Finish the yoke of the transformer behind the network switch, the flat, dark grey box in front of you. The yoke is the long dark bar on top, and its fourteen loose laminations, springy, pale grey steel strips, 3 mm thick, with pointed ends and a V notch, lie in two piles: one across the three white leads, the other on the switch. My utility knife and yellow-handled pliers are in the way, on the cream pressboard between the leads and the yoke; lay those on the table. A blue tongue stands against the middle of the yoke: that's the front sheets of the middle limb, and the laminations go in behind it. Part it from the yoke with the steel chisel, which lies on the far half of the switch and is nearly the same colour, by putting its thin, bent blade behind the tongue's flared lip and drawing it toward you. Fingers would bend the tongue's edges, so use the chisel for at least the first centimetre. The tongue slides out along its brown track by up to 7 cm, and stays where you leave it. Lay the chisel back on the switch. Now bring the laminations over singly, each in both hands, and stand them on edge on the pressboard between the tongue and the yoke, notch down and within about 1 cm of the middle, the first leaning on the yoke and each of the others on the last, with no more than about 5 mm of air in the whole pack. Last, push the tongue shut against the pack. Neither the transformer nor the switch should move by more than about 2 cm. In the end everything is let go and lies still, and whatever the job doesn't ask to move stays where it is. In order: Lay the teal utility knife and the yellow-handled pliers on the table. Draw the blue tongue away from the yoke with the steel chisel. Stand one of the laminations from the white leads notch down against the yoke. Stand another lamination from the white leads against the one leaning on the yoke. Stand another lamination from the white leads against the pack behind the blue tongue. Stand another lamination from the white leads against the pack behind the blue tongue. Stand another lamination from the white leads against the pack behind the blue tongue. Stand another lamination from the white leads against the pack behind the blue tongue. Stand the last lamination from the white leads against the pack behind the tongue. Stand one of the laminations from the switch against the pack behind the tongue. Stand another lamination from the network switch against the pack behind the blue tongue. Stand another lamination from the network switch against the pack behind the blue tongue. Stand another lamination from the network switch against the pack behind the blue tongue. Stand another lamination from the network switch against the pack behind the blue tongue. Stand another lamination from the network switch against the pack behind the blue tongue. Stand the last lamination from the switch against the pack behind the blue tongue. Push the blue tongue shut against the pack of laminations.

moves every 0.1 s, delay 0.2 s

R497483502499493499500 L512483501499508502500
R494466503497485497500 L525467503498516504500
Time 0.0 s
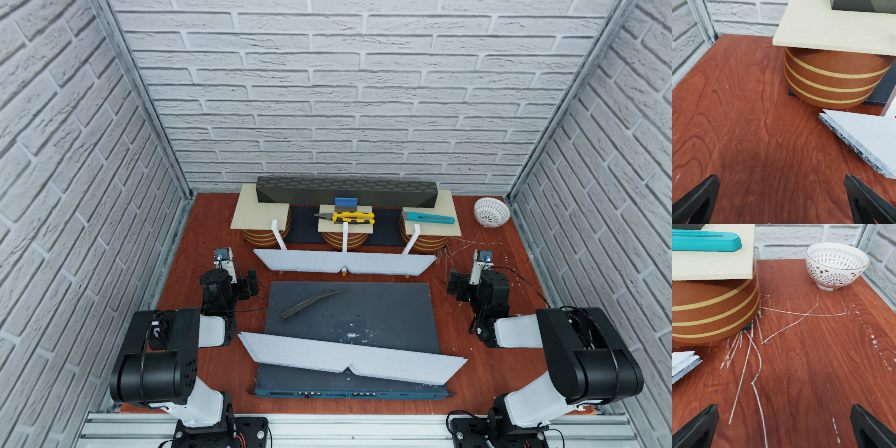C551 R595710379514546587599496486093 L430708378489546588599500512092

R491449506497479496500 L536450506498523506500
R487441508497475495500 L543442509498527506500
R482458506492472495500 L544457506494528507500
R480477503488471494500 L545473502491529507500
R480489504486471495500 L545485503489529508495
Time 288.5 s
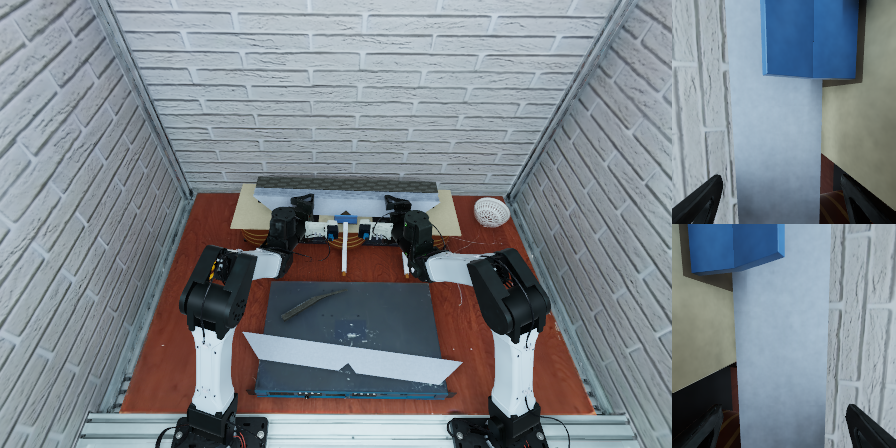C551 R538693417471529591500405530087 L483694418533530589496595470087

R496471468480500502500 L500464470480499499500
R497481465475500501500 L499474467476499500500
R496493458472500501500 L498487460474499500500
R496501449471500500500 L497497451472499501500
R496504454476500500500 L498500455477499501500
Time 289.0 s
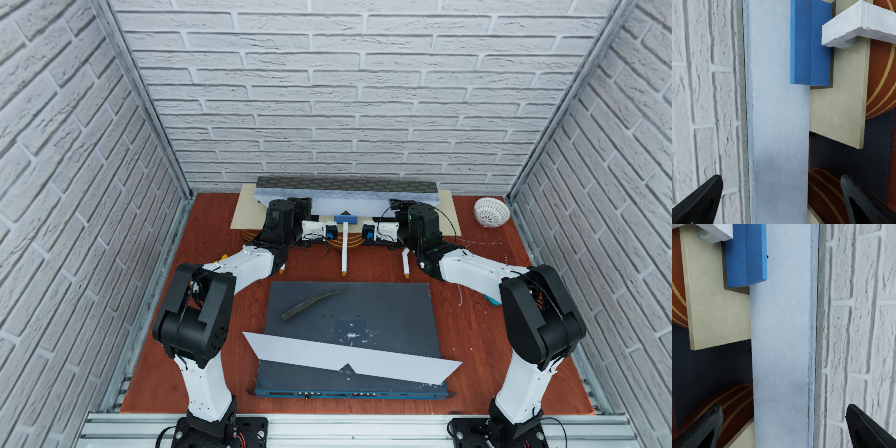C551 R538684406472549583502414551087 L483684407533549581497586449087

R497504452479499500500 L499497454479500500500
R497501452480500501500 L499494453482500500500
R497499448481500501500 L499491450482500499500
R496497445481499501500 L499489447482500499500
R497498444480499501500 L499492444481500499500
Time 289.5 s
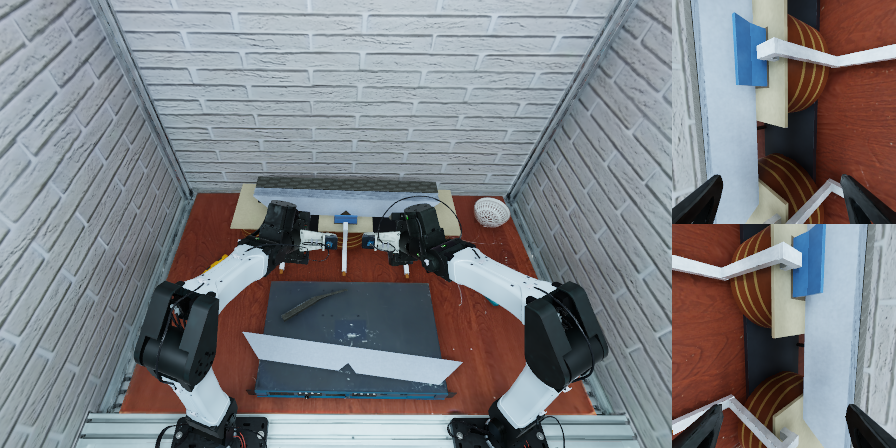C551 R538686391472566569502428570087 L482687392531567567496571430087

R499501443479500501500 L498496443481500499500
R499503443479500501500 L498497443480500499500
R498502442479500501500 L498498442480500499500
R499500442480500501500 L497500441479500500500
R500501441480500501500 L498501441480501500500
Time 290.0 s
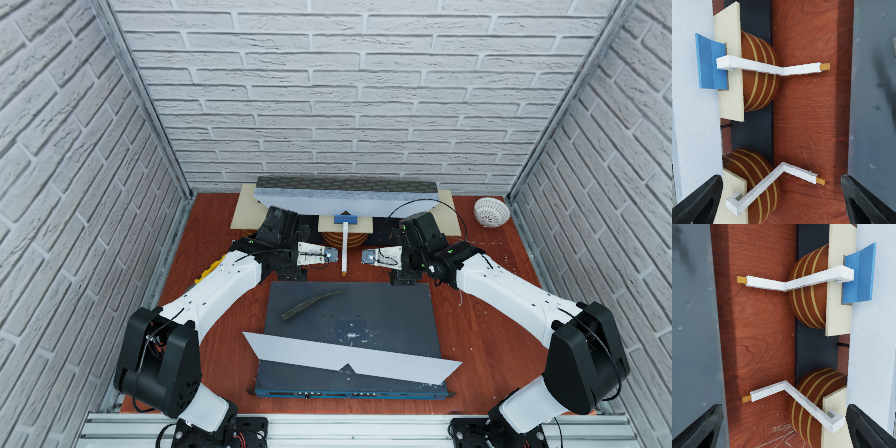C551 R536686373471580553503445584087 L482686375531580552497555417087

R500503441480500501500 L498502441480501499500
R501505441480500501500 L497502441480501499500
R502506453484500500500 L497502453484501499500
R503511453484501500495 L498506454485501500494
R503513451484501501495 L499509453485502500494
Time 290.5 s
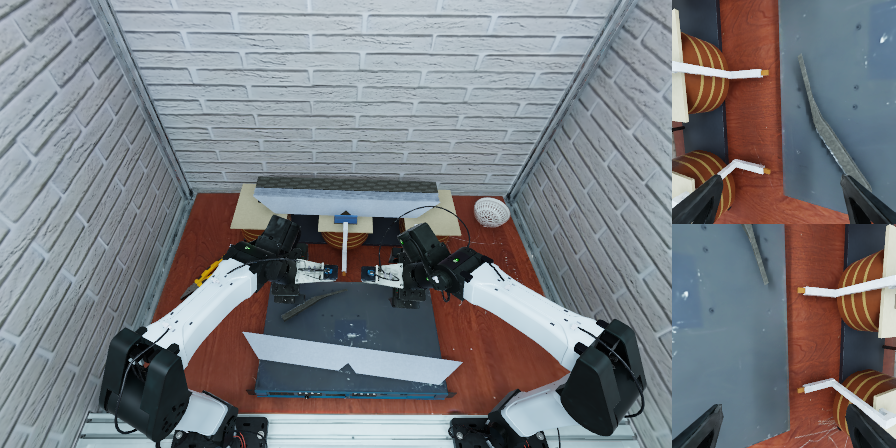C551 R535687354469588536504464593087 L482687356531589533496536407086

R502515445483501501500 L499512448484502499500
R502509456486501501500 L499506459487502499500
R502511458487502502489 L499508461488502498490
R502515457487503502489 L501512461489503498490
R503521450486502502494 L501518456488504499494
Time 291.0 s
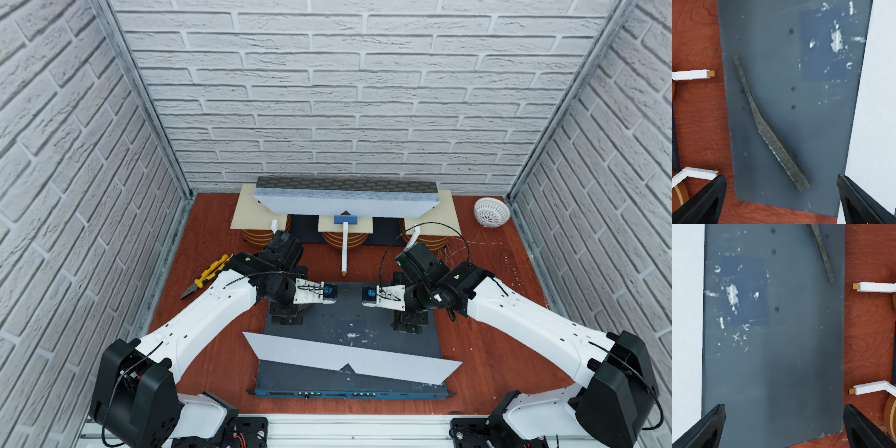C551 R535693340469592523507478597076 L482693344531593519494522403075

R501513462490502502500 L501511465491503498500
R500513465491503503500 L501510468491503498500
R499513466491503503500 L501510469492503498500
R499516464491502503500 L502513468491503498500
R499514467491502503500 L503511471492503497500
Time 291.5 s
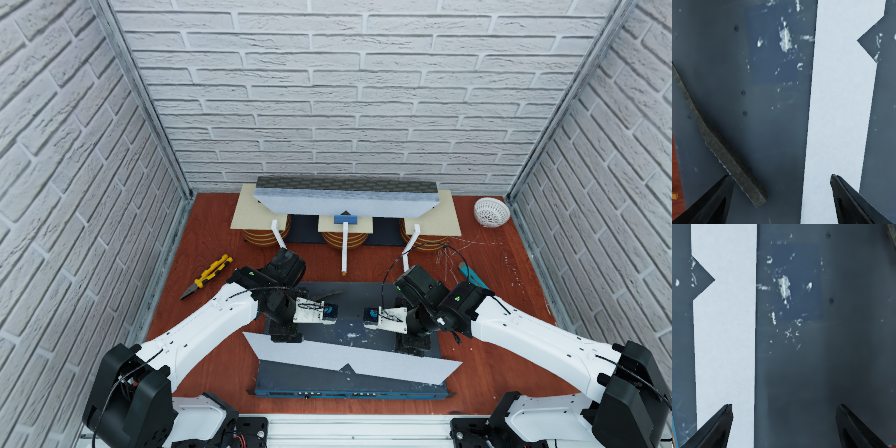C551 R536700326468594512510490599073 L482701332531595507490511401072

R499507477494502503500 L503505480495502497500
R499507484496502503500 L503504485497501497500
R499508489497501502500 L503505489498501497500
R500510489 L502507490498501497500
R500509490 L502506490498501498500
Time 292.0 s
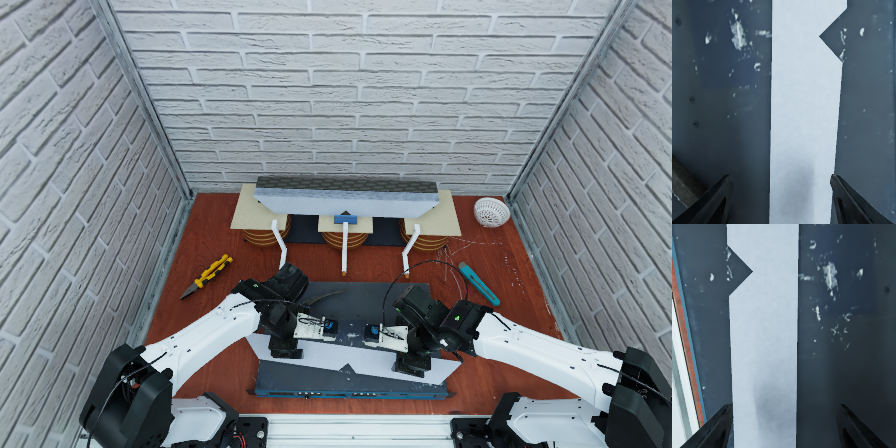C551 R536705320466594508514496599073 L483706327532595502489506401072

R499508491 L502504491498501498500
R499508491 L502504492498501498500
R500508491498499501500 L501505492498501498500
R501509491497499500500 L501506491497501498500
R501506492497499500500 L501503492497501498500
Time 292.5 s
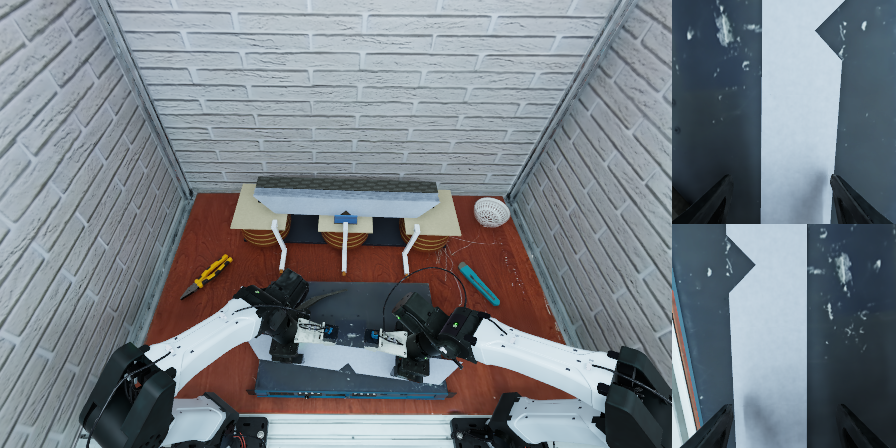C551 R536709319466594508514496599073 L483709326532595502489506401072

R500503493 L501500492497501498500
R501502493498498500500 L501499493498501499500
R502502493498498499500 L500499492497501499500
R502503492497498499500 L500499492497501499500
R502502493497498499500 L500499492497501500500
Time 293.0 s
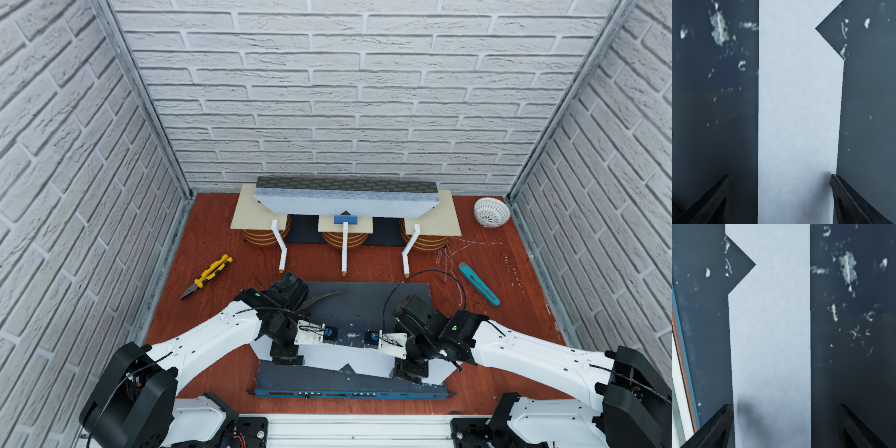C551 R535710318464593508515497599073 L483710326533594502489506401072

R502502493498498498500 L499499492497501500500
R503502494498498498500 L499499493
R503502495 L499499495
R503501498 L499499498
hold
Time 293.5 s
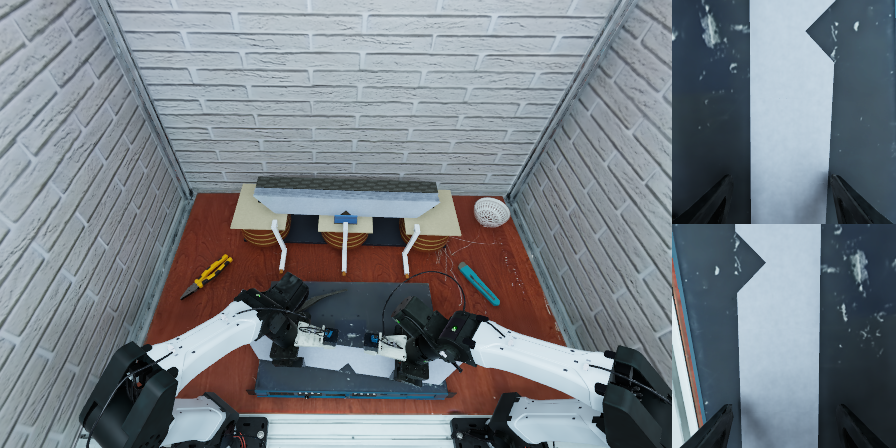C551 R535710317465594506513499599073 L483711324533594499488503401072

hold
hold
hold
hold
hold
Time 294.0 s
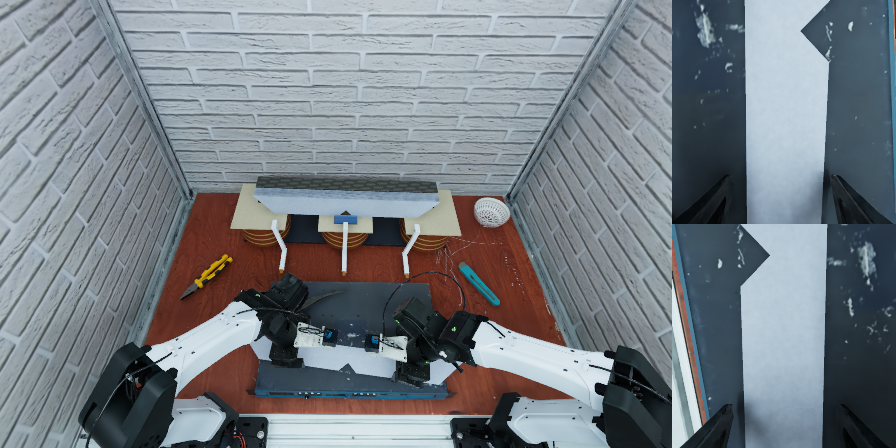C551 R536710316466594505513499599073 L483710323534594499488503401072

R500502500500500499500 L500502500500500501500
R501505500499500498500 L499505499498500502500
R501508500498500497500 L498508499497500502500
R502510499497500496500 L498511498496500503500
R501507500498500497500 L498510498496500503500
R500503500 L499508498497500503500
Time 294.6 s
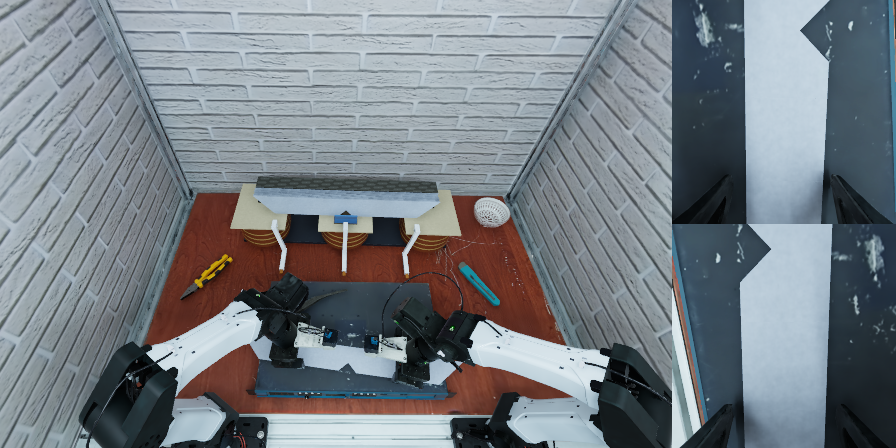C551 R536712316468595503513501599073 L483711323533594498488502401072

L499506499
L499505500
L499504500
L499504500
L499503500
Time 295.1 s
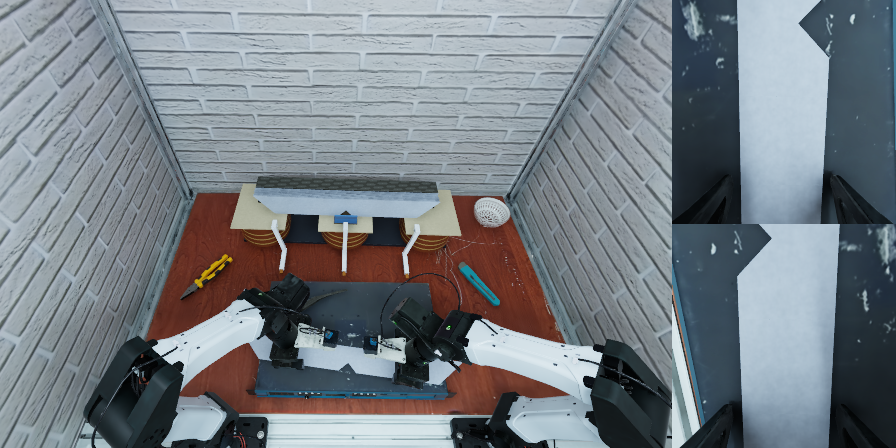C551 R536713316469595503513501599073 L483713323532595496488499401072

hold
hold
hold
hold
hold
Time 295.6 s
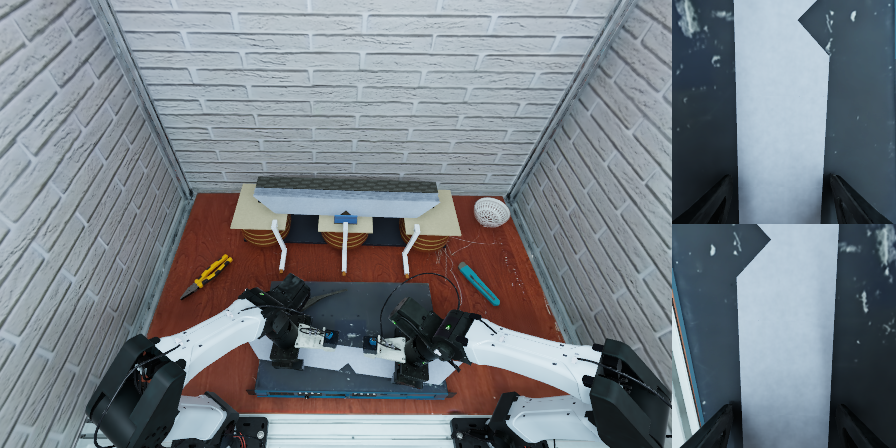C551 R536713316469595503513501599073 L483713323531595495488499401072

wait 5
R501501500500500500469 L499501500500500500470
R501501500500500500469 L499501500500500500470
R501500499500500500483 L498501498499500500483
R501500499500501500484 L498501498499500500484
R501500499500501500484 L499501498499500500484
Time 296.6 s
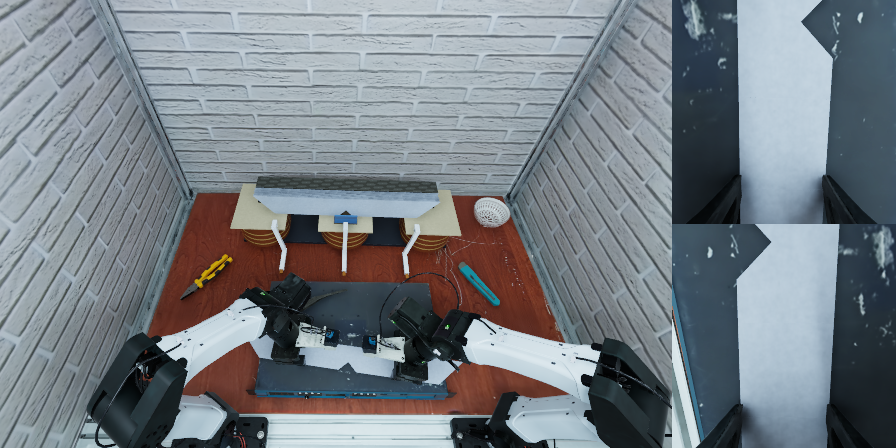C551 R536712316469595503513501599059 L483712324531595496488500401059

R501500499500500500484 L499501498499500500484
R501488499 L499489498
R501477499 L498477498
R501465499 L498465498
R501457500 L499457498
R501466500 L498466497
R501478500 L498477497
R501488500 L498488497
R500491501 L499491497
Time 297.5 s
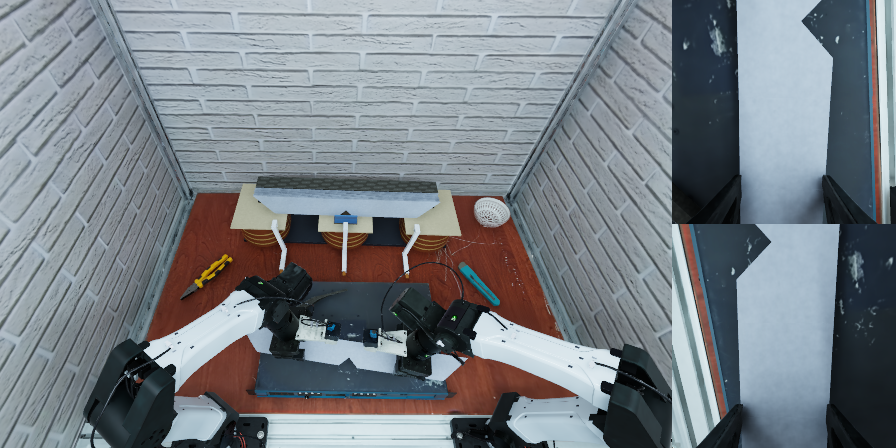C551 R536703316470595502513502599059 L483704324530595495487499401059

R500491501 L499491497
R500491501 L499491498
R501492501 L499491498
R501494502 L500493499
R501497502 L500496500
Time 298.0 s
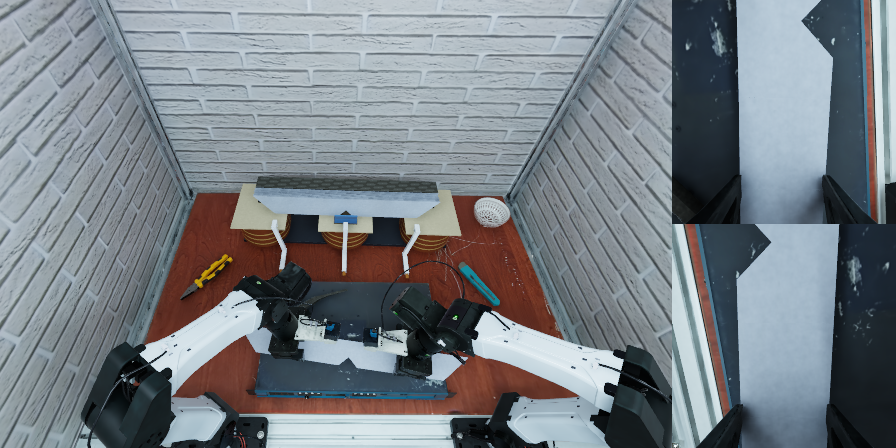C551 R536701316469595502513502599059 L483702323531595495488499401059

R501499502
hold
hold
R499490515508499500490 L498490511508499499490
R497479529516497499490 L496479522515497499490
R495471541523495498490 L494470532522496499490
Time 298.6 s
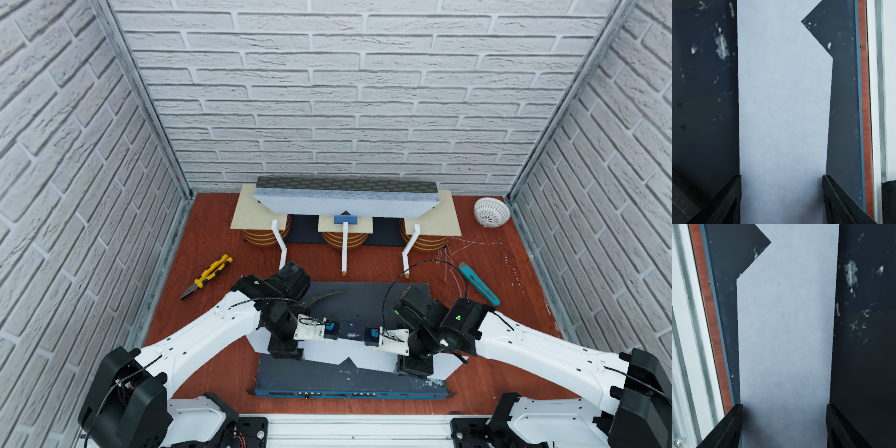C551 R536701316469595503512501599059 L483701323531595496488500401059

R495467548526494498490 L493467538526495499490
R496470550527495497490 L494470541527495499490
R497472552528495496490 L495473543528496500490
R498476554529497496490 L496475546529496501490
R498478556529498496490 L496476549529497501490
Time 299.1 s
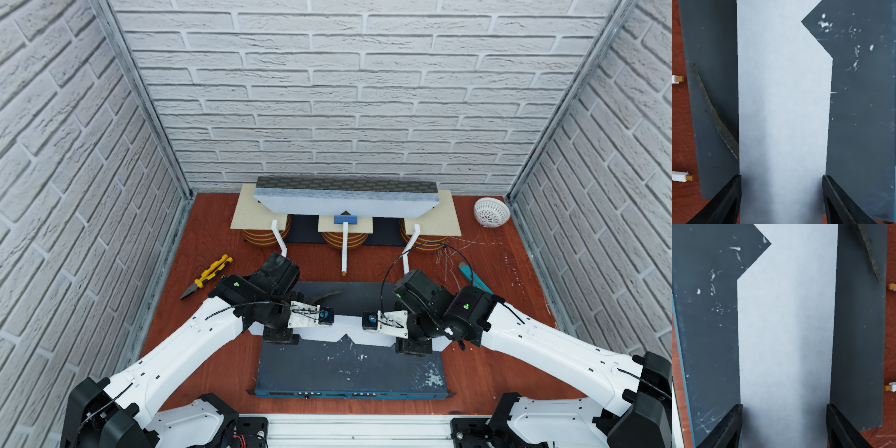C551 R534689330468591526506474596059 L481689334534591523495527404059

R498484543523499497490 L497483539522498502490
R498484545524499497490 L497484542523498502490
R499483548526499497490 L498484545525498501490
R499487540521499497490 L499487538521499501490
R500488543523500497490 L499489541523499501490
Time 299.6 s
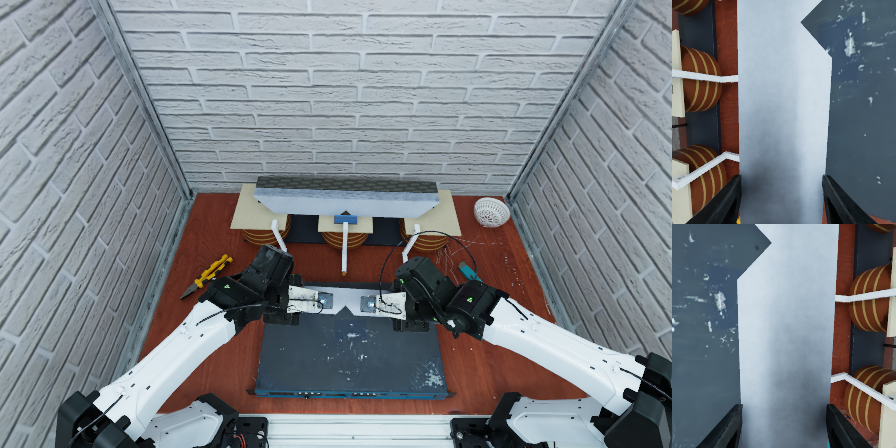C551 R534682344469582549503450586059 L481682347535581547497551414059

R500489547525500497490 L500488544525499501490
R500492539521500498490 L500492537520499502490
R500489543523501498490 L500489542523499502490
R500486547526501498490 L500487547525498502490
R499489539521501498490 L499491539521499502490
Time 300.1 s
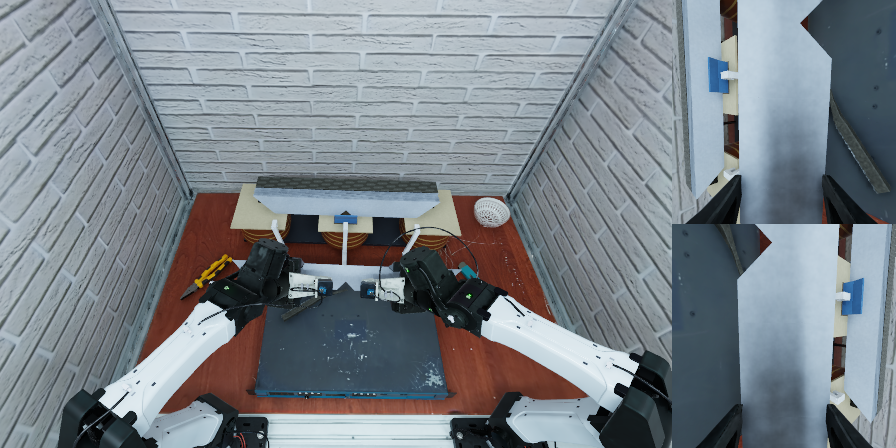C551 R534678358469568567502430572059 L481677360535567565498570429059

R500487542524501498490 L500488542523499502490
R500482546527501498490 L500484546526498501490
R500486538523501498490 L500487538522499501490
R500484542523501498490 L500487541523498501490
R500480545525500498490 L500483544525498501490
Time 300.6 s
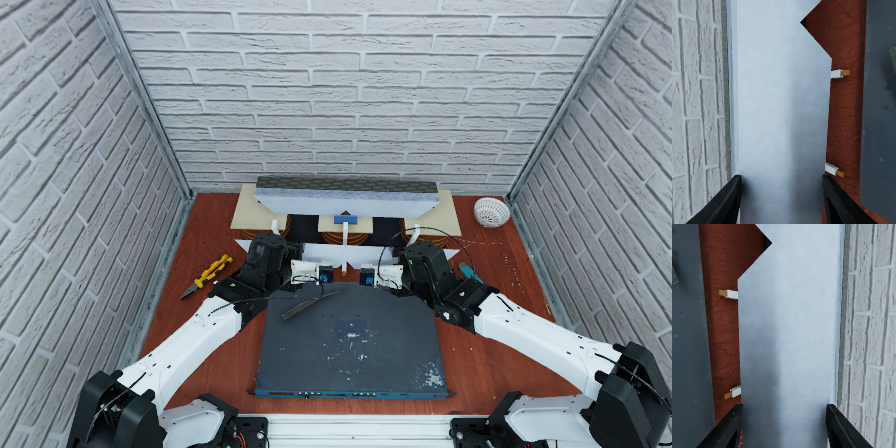C551 R534676370470554579502417556059 L481675372535553577498583444059

R501482543524500498490 L500484543523499501490
R500484545522500499490 L500486545522499501490
R499483547521499499490 L499485546521499501490
R500482552521499499490 L500484551521499501490
R500480541518499500490 L500482540518499501490
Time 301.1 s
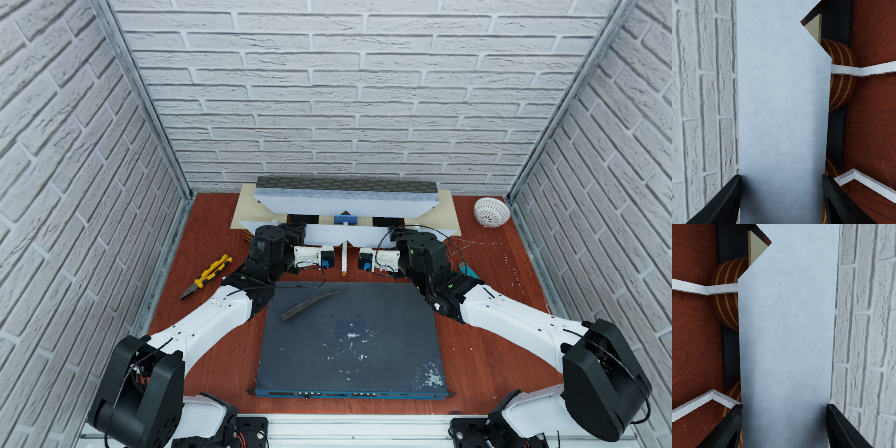C551 R535675384471539588501408540059 L482674386535537586499592460059

R500477541517499500490 L500478541516499501490
R499477543514499500490 L500479543514499501490
R500481551513499500490 L500483551513499502490
R499486539510499500490 L500489539510499501490
R500493537509499500490 L500496537509499501490
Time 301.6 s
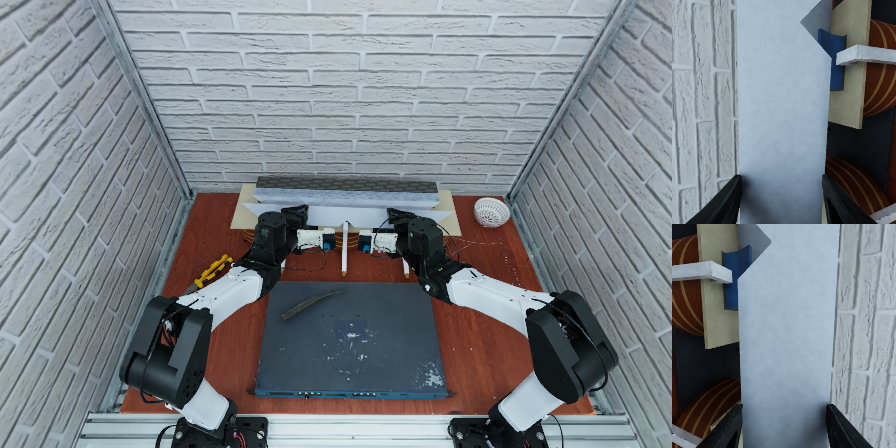C551 R535673402472529591500405531059 L482672404534528590500595470059

R499496539508499500490 L500499539508499501490
R499499546508499500490 L500501546508499502490
R499512536507499501490 L500514536507500502490
R499519523507498501490 L499521523507500502490
R499520514507498501490 L499522514507500502490
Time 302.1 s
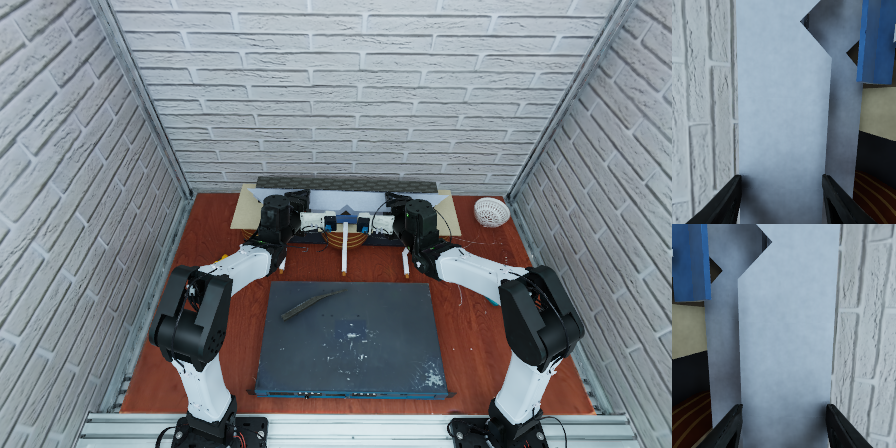C551 R535678416472529592500405530059 L482677417534527590500596471059

R499518510508499501490 L499520510507500502490
R499516507508499501490 L499518507507500502490
R499515506507499500490 L499517505507500501490
R499513505507499500490 L499516504506500501490
R500510504506499500490 L500513504506500501490
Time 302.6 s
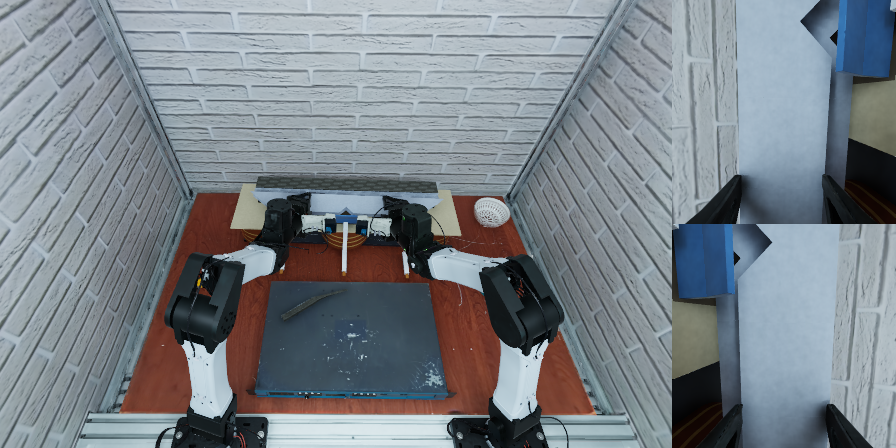C551 R535686418472528592500404529059 L482685420534527590500596472059

R500507503506499500490 L500509503506500501490
R500506504506499500490 L500508504506500501490
R500507505506499500490 L500510504505500501490
R500510506505499500490 L500512505505500501490
R500510506505499501490 L500512505505500501490
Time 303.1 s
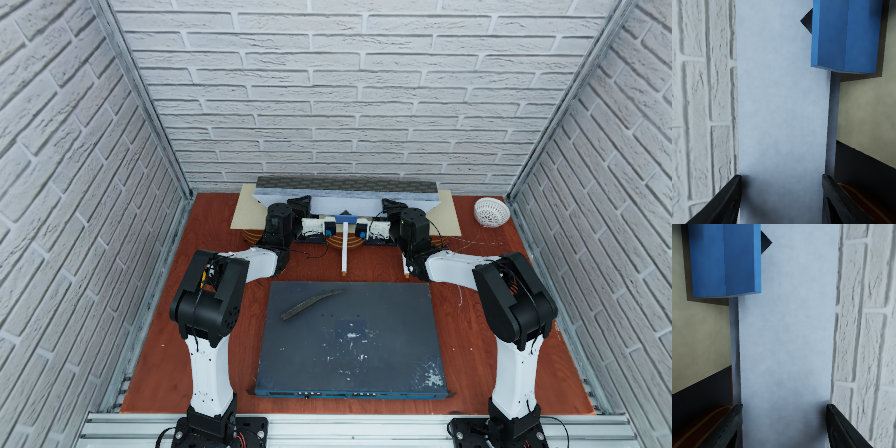C551 R535688419472527592500404528059 L482687421534525591500596473059

R500507505505499501490 L500509504505500501490
R500503504505499501490 L499505503505500502490
R500500503505499501490 L499502503505500502490
R500500503505499501490 L499502503505500502490
R500500503505499501490 L499502503505500502490
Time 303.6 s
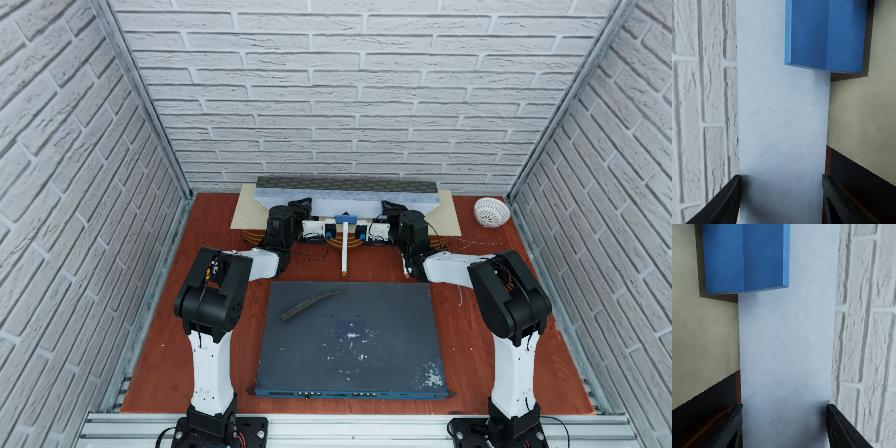C551 R535691419472527592500404528059 L482690421534526591500596473059

R500500503505499501490 L499502503505500502490
R500499503505499501490 L499502502504500501490
R500498502504499500490 L499500501504499501490
R500497501503500500490 L499499500503499501490
R500497500
R500498500
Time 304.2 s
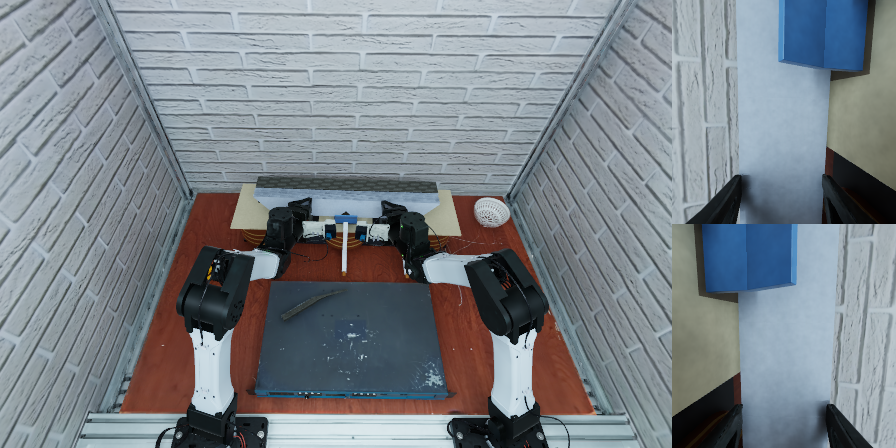C551 R535691420471523593500403524059 L482690422534522591500597477059

hold
L500502500
L500503500
L500503500
R499500499499500500530 L500503500499500501530
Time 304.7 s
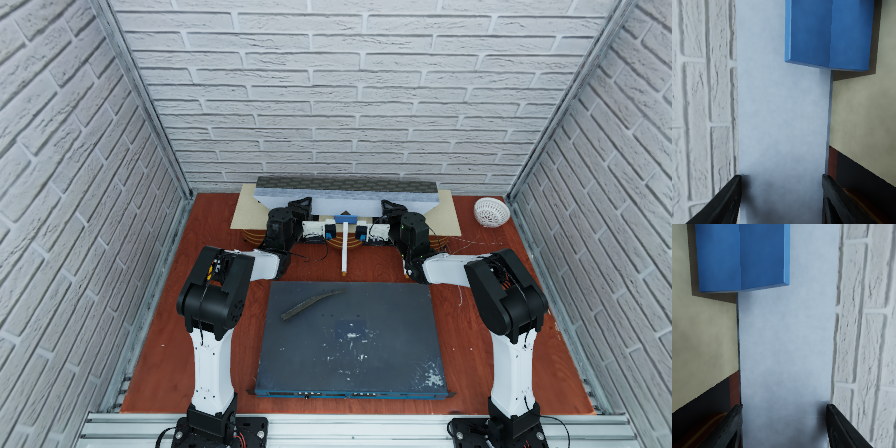C551 R535691420471522593500403523059 L482689422534521592500597478059

R499500500499500500530 L500503499499500501530
R500500500499500501523 L500502499499500499523
L501498499499500497500
L502496500499500496500
L502496500499500496500
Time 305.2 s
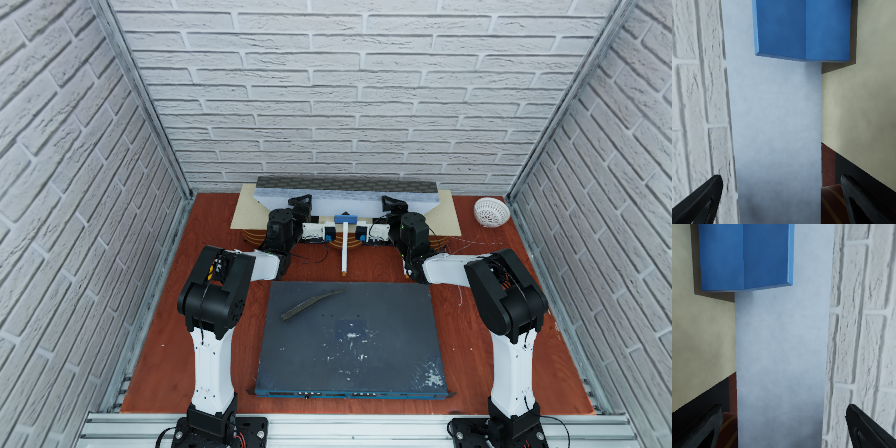C551 R535691420471522593499403523088 L482691422533522592495597478087

R499495486498500502500 L502491486497500496500
R499489472496500502500 L501486472496500497500
R499483462489500502500 L500479462489500498500
R497470461485500503500 L501464462486500498500
R484468467484500503460 L494459464486501498500
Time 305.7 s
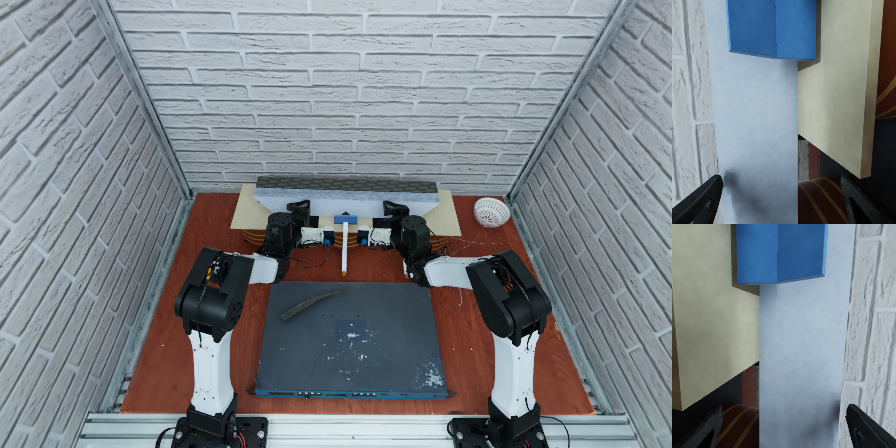C551 R537692413472531591498405532088 L480692414532532589496595468087

R476482471483500502460 L485469463484501498500
R474497479484500501478 L483484467484501499500
R469509484486501500460 L476493469486501499504
R466509490489502500460 L471495470489502499500
R460506496492502501471 L468492469492502499500
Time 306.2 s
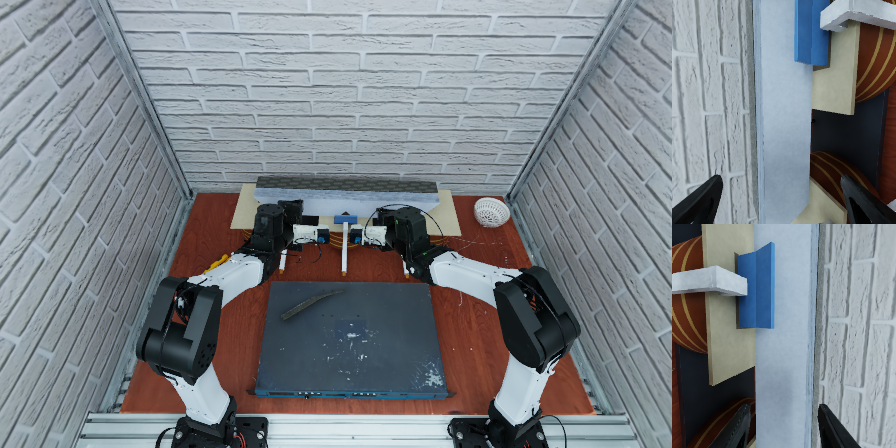C551 R528685405470543585499411545030 L476681404531543585498590456089

R466513502494502500492 L470487465493503499500
R477519505494502500500 L474484463495504499500
R486520508496502499500 L478485463495505500500
R491512507497502500500 L486490471496506500500
R493507507 L491493474496506500500
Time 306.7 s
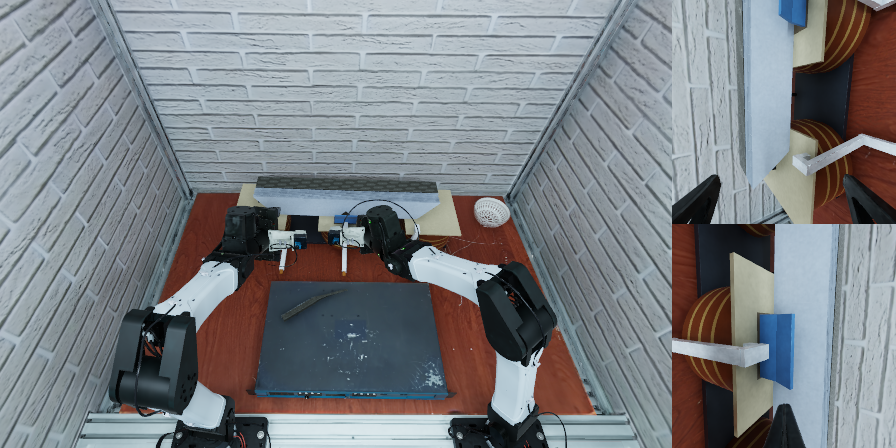C551 R516688406470549582500414552000 L461678393529550582500585448091

R494504507 L494496476496506500500
R494505508 L494495475496505500500
R495506508 L494491478498504500500
R496505508 L497491481499504499500
R497501508 L498493483499504499500
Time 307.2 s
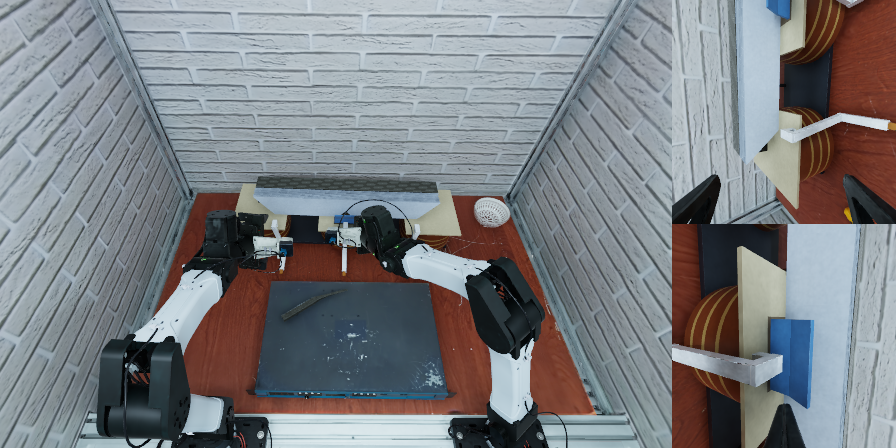C551 R515693407472552581499416554000 L456676386530554578499582443091

R496499508502500502500 L498495485499504499500
R496498508503500502500 L498494486499504500500
R495498509503500502500 L498492486500504500500
R496499509502500502500 L499492486500504500500
R496497508 L501491489501504499500
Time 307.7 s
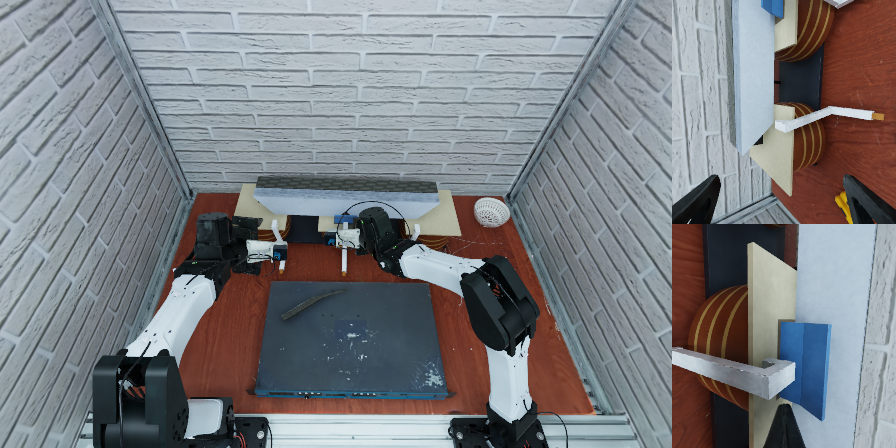C551 R515694408472552581499416554000 L453676383531557577499581441091

R496496506 L503492491501504499500
R497496505 L504493493501504499500
R497496505 L503493494501503499500
R496496505 L503492495502503499500
R497497504 L503491495502503499500
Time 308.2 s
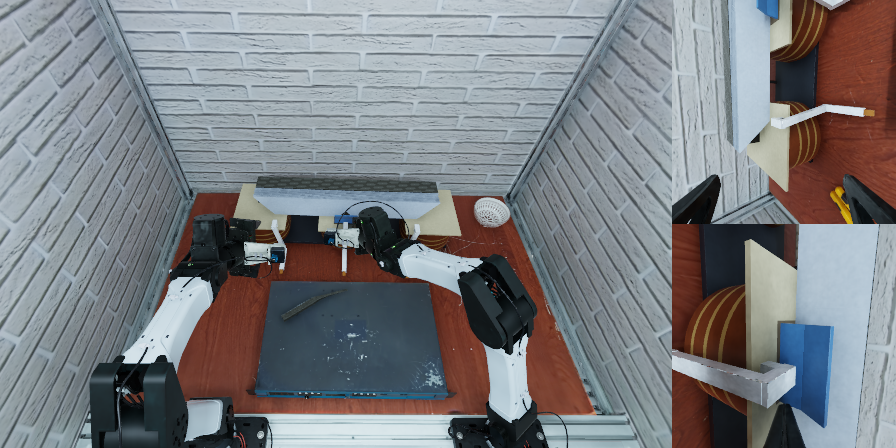C551 R514694409472551581499415553000 L453676381531558576499580440091

R498498503 L503492496502503500500
L502495497
L501498499
hold
hold
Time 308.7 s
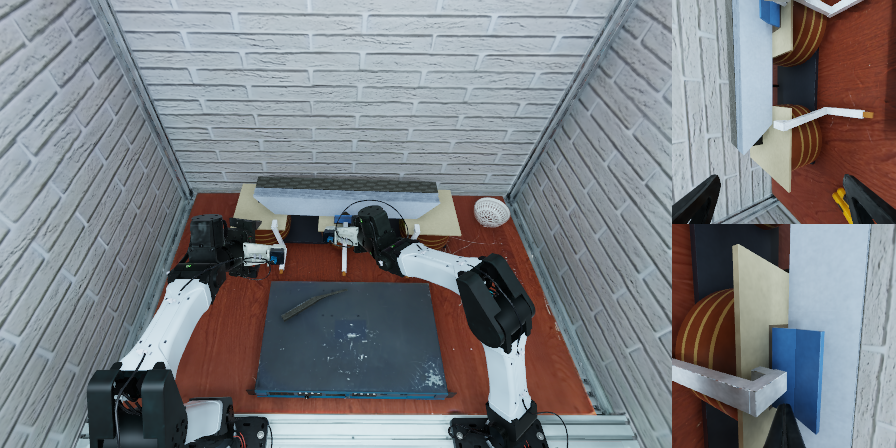C551 R514694410471550582500415552000 L454674379534556575497581441091

hold
R500501504 L500498501
R501501509
R501502513 L500498501
R501503514 L500498501
R501503512 L499498501
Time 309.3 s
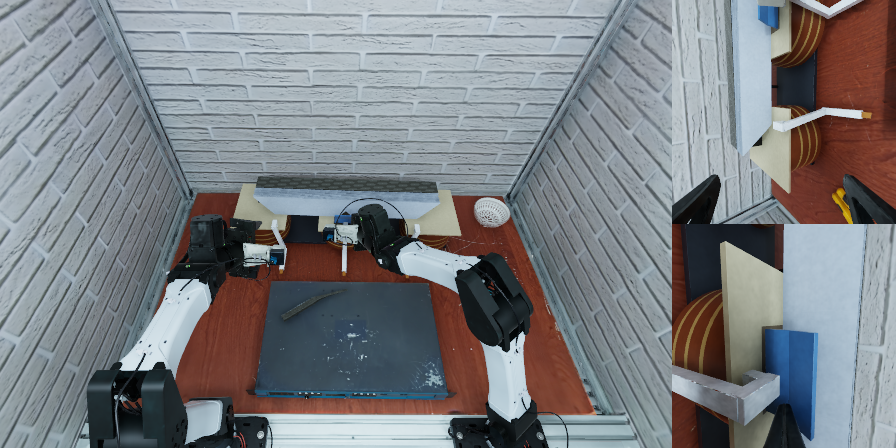C551 R514693413471549582501414552000 L454674379534557575497581441091

R501502511 L499498501
R502502509 L500498501
R502502508 L500498501
R502502508 L500498501
R502503508 L500499501
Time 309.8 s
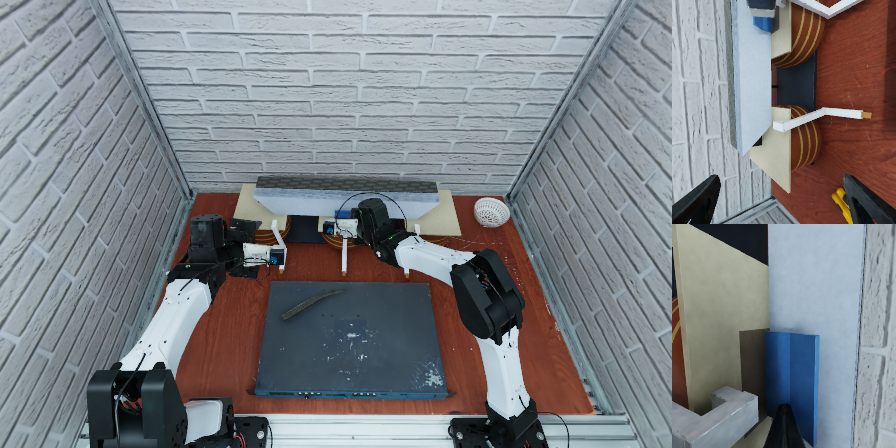C551 R514694417471549582502415552000 L454674379534556575497581441091

R503502508
R505501508
R506499507
R507498507502501498500
R507498507502501498500
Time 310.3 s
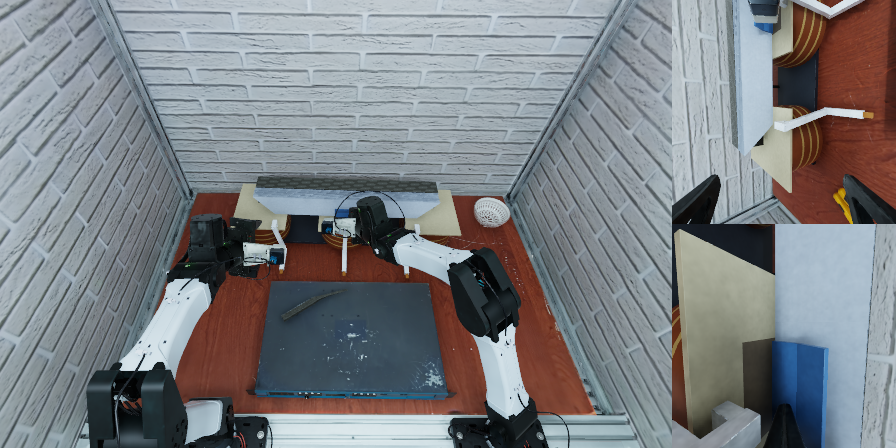C551 R512695418469551580501416554000 L454674380534556576497581441091

R507498507502501498500
R507498507502501499500
R507498507502502499500
R507498506502502499500
R506498505502503500500
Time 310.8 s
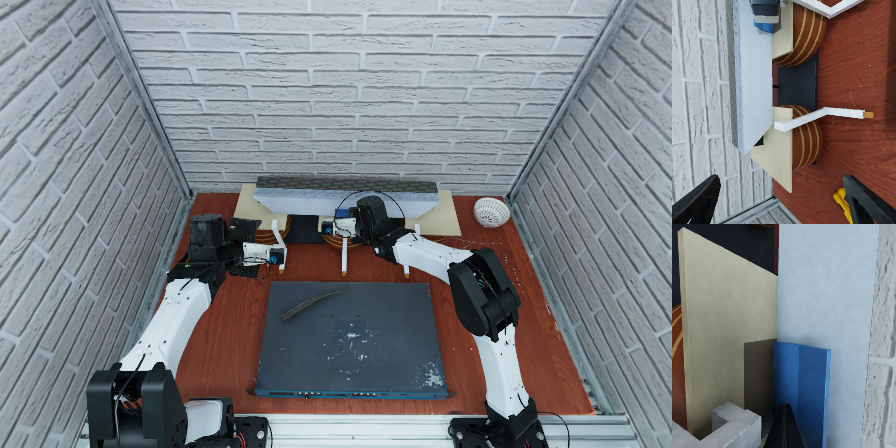C551 R512695418468551580499416554000 L454674380533556576497581441091

R506498504502503500500
R506498504502503500500
R506498504
R506498504
R505498503
R505498503
R505498502
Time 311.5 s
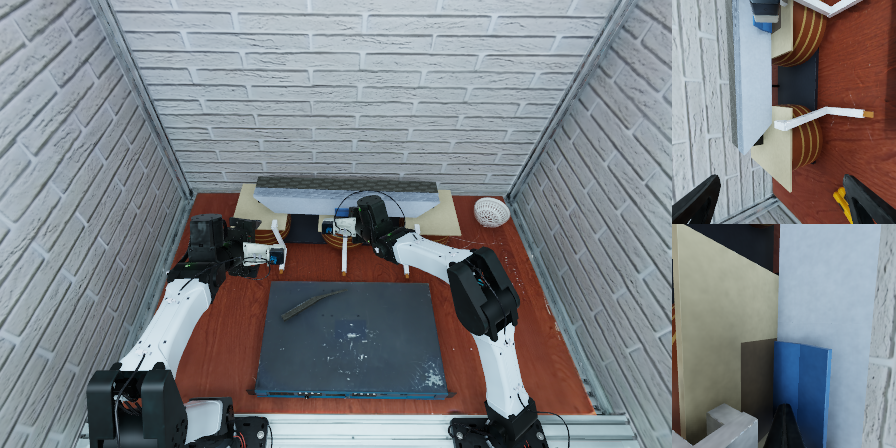C551 R512695419468551580499415553000 L454674380533556576497581441091

R505498502
R505498502
R505498502
R505498502
R504498501
R503499500
R503499501
R503499501
